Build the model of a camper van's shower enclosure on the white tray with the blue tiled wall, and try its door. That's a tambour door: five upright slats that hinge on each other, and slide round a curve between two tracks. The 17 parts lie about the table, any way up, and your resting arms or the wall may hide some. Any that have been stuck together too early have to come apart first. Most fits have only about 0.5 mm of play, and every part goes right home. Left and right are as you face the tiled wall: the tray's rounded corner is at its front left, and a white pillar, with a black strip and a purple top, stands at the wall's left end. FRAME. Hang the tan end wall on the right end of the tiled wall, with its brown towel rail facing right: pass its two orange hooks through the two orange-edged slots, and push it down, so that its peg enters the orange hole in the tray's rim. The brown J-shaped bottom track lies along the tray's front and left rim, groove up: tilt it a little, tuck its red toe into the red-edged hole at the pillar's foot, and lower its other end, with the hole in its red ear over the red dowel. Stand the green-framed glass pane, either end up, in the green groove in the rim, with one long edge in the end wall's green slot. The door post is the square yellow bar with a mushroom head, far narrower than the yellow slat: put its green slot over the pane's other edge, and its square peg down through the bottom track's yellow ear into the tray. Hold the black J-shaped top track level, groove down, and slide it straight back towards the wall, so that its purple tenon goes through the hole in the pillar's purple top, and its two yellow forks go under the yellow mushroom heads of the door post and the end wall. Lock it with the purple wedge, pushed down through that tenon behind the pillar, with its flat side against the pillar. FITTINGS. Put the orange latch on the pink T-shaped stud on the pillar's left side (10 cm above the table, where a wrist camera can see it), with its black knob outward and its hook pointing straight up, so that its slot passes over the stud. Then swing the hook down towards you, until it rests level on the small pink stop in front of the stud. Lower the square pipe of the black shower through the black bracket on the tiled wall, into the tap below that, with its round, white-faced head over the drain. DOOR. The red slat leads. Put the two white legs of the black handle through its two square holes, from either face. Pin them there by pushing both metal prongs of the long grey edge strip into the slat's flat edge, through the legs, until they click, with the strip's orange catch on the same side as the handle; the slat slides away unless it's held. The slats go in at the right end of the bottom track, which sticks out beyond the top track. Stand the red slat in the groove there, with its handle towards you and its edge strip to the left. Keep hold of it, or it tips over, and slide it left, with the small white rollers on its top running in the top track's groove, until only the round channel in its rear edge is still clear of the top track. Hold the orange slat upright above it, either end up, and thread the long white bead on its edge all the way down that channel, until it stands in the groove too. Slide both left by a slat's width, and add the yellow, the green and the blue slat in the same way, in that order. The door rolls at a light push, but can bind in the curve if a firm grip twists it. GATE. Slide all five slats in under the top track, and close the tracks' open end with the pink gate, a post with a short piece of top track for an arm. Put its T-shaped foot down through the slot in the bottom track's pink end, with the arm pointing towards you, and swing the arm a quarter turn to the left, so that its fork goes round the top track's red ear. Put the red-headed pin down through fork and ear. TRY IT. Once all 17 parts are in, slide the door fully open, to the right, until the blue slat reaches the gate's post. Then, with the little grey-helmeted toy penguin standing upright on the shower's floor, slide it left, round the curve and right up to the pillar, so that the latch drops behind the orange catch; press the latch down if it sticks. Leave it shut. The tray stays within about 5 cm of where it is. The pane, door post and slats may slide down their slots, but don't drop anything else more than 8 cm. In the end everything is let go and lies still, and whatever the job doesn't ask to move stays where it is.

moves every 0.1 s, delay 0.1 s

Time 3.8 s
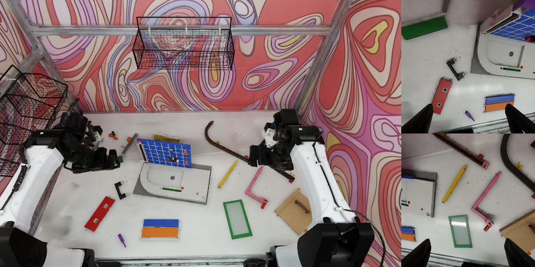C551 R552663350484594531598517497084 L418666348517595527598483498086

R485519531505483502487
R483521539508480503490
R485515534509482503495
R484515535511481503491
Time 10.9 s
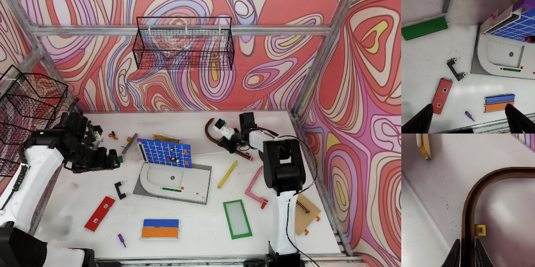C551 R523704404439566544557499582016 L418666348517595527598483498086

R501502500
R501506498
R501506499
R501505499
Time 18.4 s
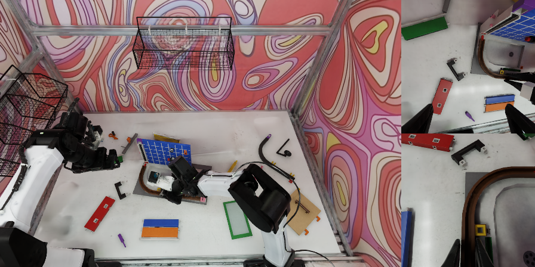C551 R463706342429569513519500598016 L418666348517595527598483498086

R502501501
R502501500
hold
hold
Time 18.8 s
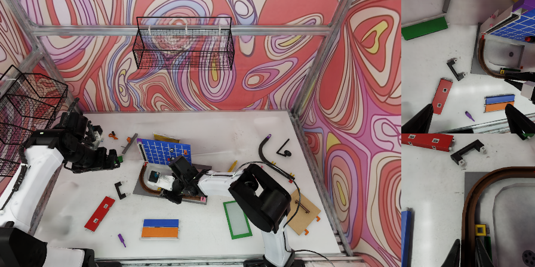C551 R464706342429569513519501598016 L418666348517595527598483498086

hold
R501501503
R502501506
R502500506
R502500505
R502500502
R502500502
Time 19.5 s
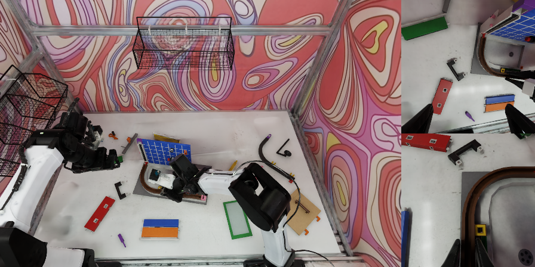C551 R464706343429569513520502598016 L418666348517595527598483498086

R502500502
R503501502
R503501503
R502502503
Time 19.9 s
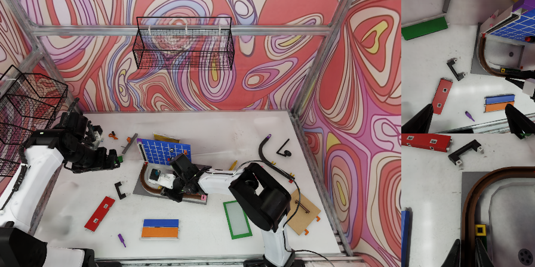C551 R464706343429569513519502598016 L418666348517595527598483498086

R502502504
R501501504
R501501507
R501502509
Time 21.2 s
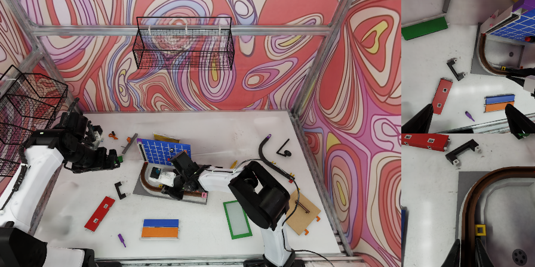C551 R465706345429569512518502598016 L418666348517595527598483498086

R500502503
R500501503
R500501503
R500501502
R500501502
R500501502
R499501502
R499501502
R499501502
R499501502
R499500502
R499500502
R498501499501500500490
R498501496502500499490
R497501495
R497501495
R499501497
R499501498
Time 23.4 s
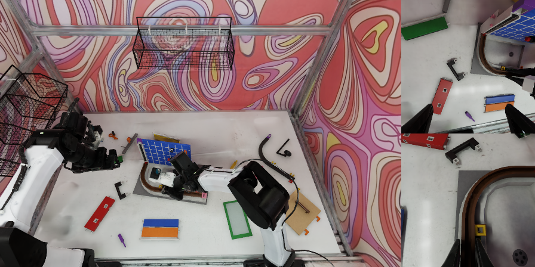C551 R465706345430570512518501598016 L418666348517595527598483498086

R499501498
R500501498
R500500498
R500500498
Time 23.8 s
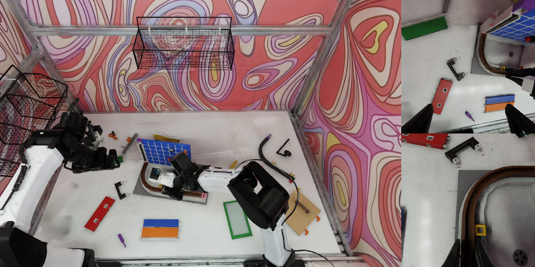C551 R464707345430570513518500598016 L418666348517595527598483498086

R500500498
hold
R500500498
R499500497
R500500497
R500500497
R500500497
R500500497
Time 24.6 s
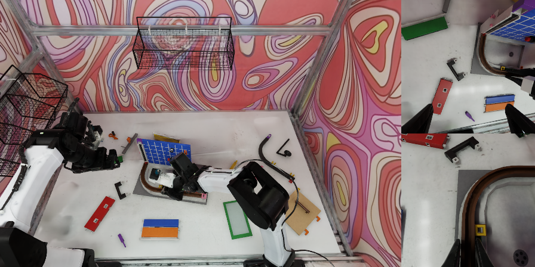C551 R464707345430570513519500598016 L418666348517595527598483498086

R500500497
R500499497
R500499497
R500499498
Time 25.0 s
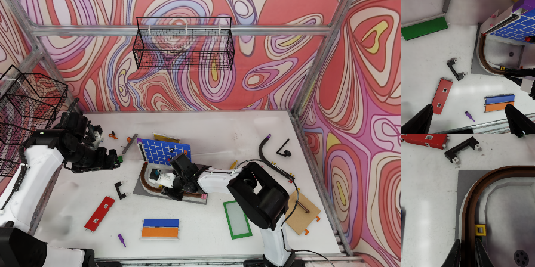C551 R464707345430570514519500598016 L418666348517595527598483498086

R500499498
R500499498
R500499498
R500499498
R500499498
R501500498
R501501498500500501490
R502501499
R504501500
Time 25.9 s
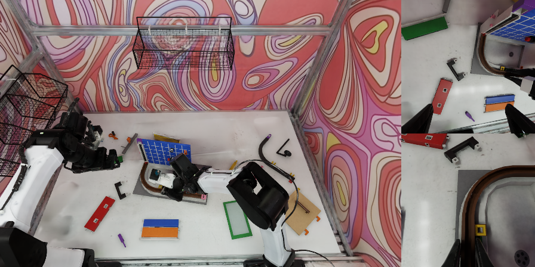C551 R464707345429569514519499598016 L418666348517595527598483498086

R505500499
R506500498
R504501495499499501490
R502501493
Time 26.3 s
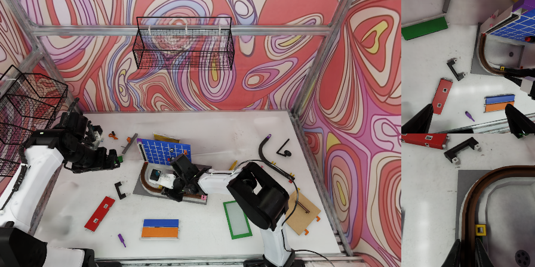C551 R464707345429569515520499598016 L418666348517595527598483498086

R501501494
R501501495499499501490
R503501497
R504501499
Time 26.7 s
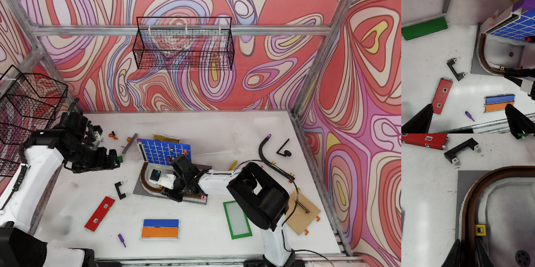C551 R464707345429568515520499598016 L418666348517595527598483498086

R504503500
R503506501499500501490
R502506499
R502506499
R502506499
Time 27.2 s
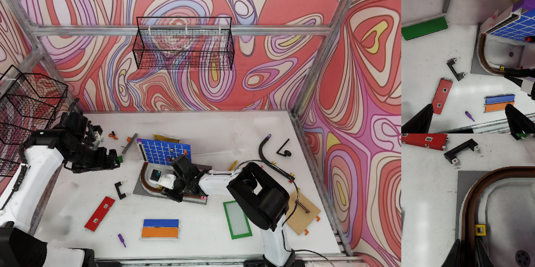C551 R464707345428568516520498598016 L418666348517595527598483498086

R502506500
R502506499
R502506499
R502506499
R502506500
R502506500
R502506499
R502506499
R502506500
R502506500
R502503498
R502501497500499501490
R502501495
R502501493
R505501496
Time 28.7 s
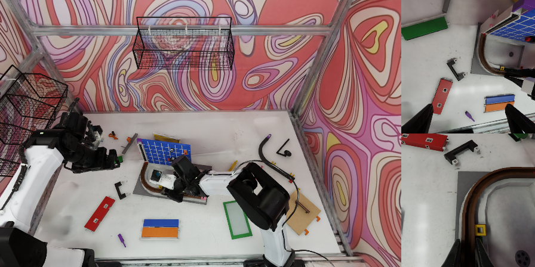C551 R464707345427566517520498598016 L418666348517595527598483498086

R508501498
R507502500
R506502501
R502502498
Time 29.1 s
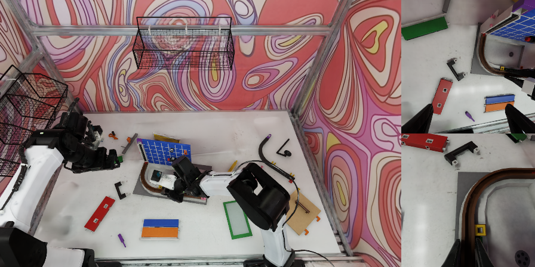C551 R464707345427566517520497598016 L418666348517595527598483498086

R499502496498499500490
R499502494
R500502493
R503503494
R507503494
R508504495
R510505496
R509507498497500499490
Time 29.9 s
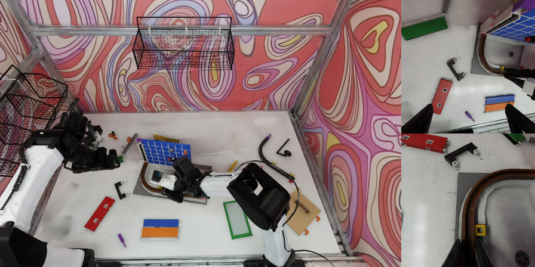C551 R464707345426565518520496598016 L418666348517595527598483498086

R507508499497499499490
R504508497497499498490
R501508495497499498490
R501508495497499498490
R501507496497499499490
R501506498497499499490
R501506498497499499490
R501506498497499499490
R501506498497499499490
R501506498497499499490
R501506498497499498490
R501506498497499499490
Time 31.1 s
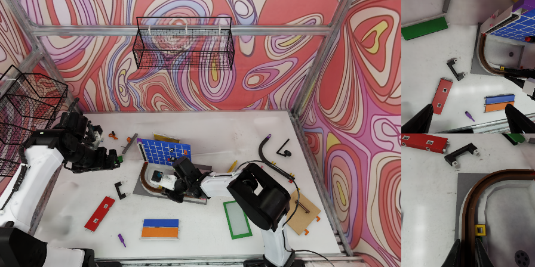C551 R464707345426565517520497598016 L418666348517595527598483498086

R501506498497499499490
R501506498
R500506497
R500505497
R500505497
R500505497
R500506497
R500503497
R501501498498499498490
R501499498
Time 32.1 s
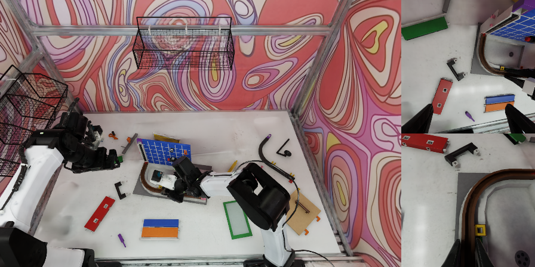C551 R464707345426565517520497598016 L418666348517595527598483498086

R501497498
R501498498
R501498498
R501498498
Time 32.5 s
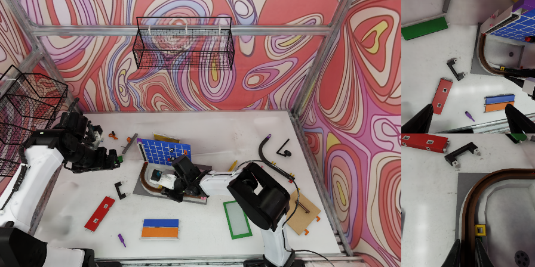C551 R464707345427566516520498598016 L418666348517595527598483498086

R501498498
R501498498
R501498498
R501499498
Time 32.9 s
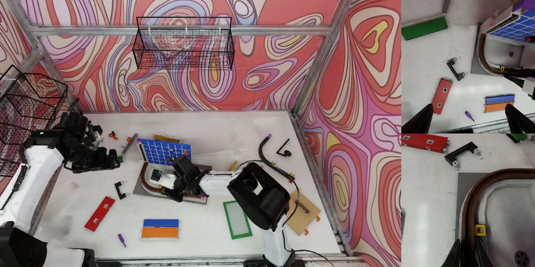C551 R464707345427567516520498598016 L418666348517595527598483498086

R501499498
R501499498
R501499498
R501499498
R501499498
R501499499
R502500499
R503501500500500501490
R503501499
R503501498
R504501497
R505501497
R503501494500499502490
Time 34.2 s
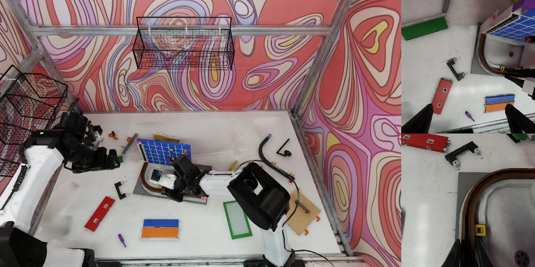C551 R464707345427566516519498598016 L418666348517595527598483498086

R501501492
R500501493
R500501494
R503501498
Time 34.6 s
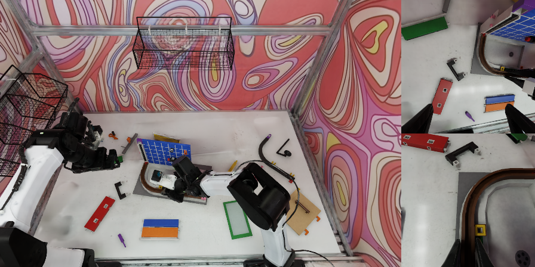C551 R464707344426566516519498598016 L418666348517595527598483498086

R504501501500501502490
R503504501
R501506500
R501506500
R501505500
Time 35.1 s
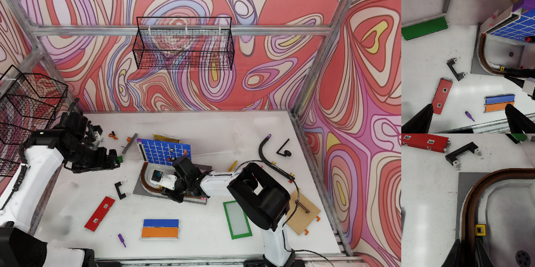C551 R464707344426565516519498598016 L418666348517595527598483498086

R501505500
R501505500
R501506500
R501505500
R501505500
R501504500
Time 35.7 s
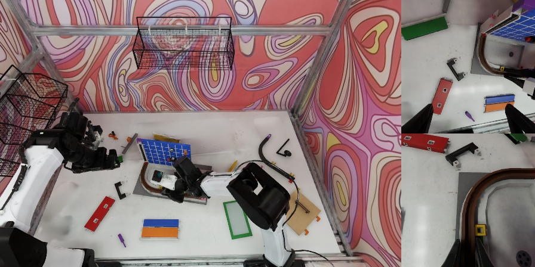C551 R465708344425564516519498598016 L418666348517595527598483498086

R501504500
R501503500
R501503500
R501503500
R501503500
R501503500
R501503500
R501503500
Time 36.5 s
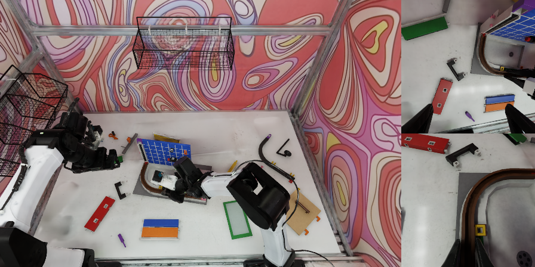C551 R465708344425564516519498598016 L418666348517595527598483498086

R501503500
R501503500
R501502500
R500501500
R501501500500500500514
R501500500500500500508
R500500500500500500506
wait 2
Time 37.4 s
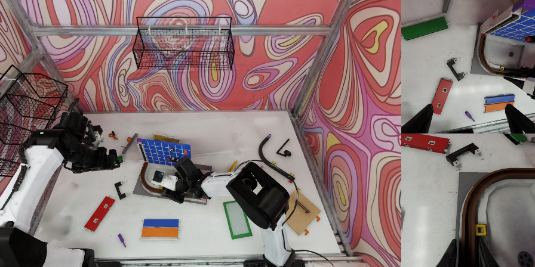C551 R465708344424563516519498598024 L418666348517595527598483498086

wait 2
R507491499
R514484498
R523476497498502499500
R530467498496504499500
R531467501492508500500
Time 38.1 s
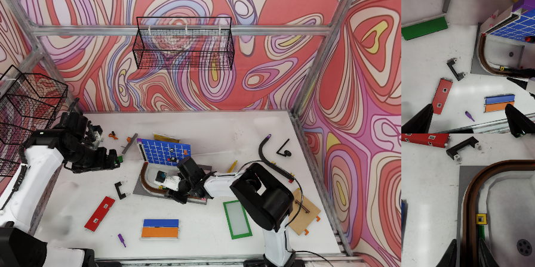C551 R472707343428568515523502597024 L418666348517595527598483498086

R529469504490512501500
R527476504487515502500
R526482503485516502500
R525482504485517503500
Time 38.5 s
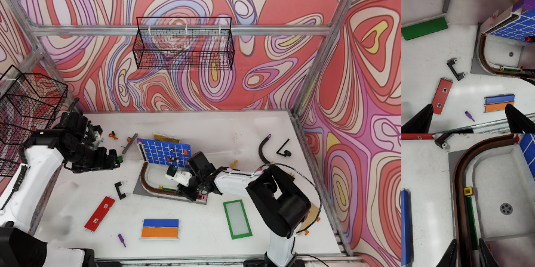C551 R482705344434573516536513592024 L418666348517595527598483498086

R523480505485518504500
R522477505486519505500
R520476505487519505500
R521476504487519506500
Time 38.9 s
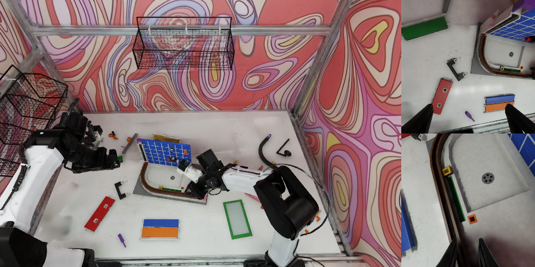C551 R491706346439578516554526580024 L418666348517595527598483498086

R521477504487520505500
R522478504488520505500
R521478505488520505500
R521479505489521505500
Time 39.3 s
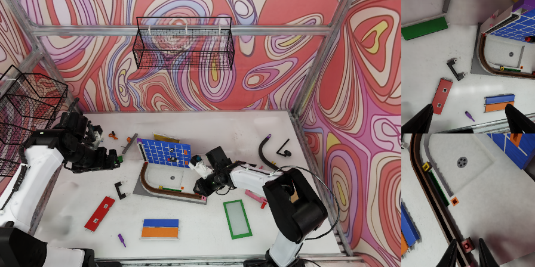C551 R500705347443581516570537562024 L418666348517595527598483498086

R521479506489521505500
R521480506489521505500
R522480507490521504500
R522481507490522504500
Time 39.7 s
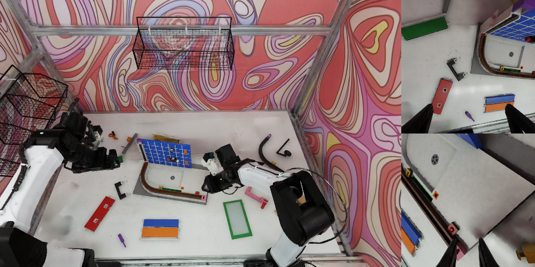C551 R509704348448584515583544535024 L418666348517595527598483498086

R521480507491522504500
R521480507492522504500
R522481507492522503500
R523482508493523503500
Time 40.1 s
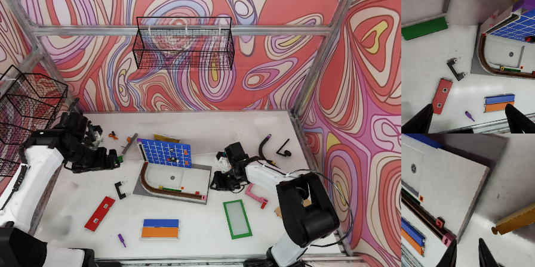C551 R516704348452586515587547513024 L418666348517595527598483498086

R524483508493523502500
R524483508493523502500
R525484508493523501500
R525484508494524501500
